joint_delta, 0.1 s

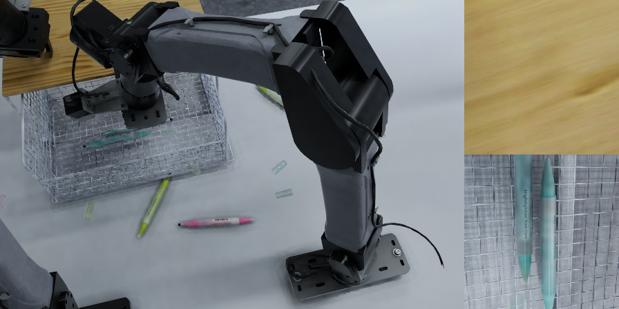R joints 44 107 87 -50 7 -50, 321 58 123, 31 16 -94, 95 2 31, 27. L joints -2 106 102 -64 6 14, 431 202 199, 36 -11 -93, -30 -96 -1, 27. Camera -124 -4 703, 48 -11 -87, -23 -97 0

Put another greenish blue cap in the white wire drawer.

R482415543313480583501 L502509491506502495501
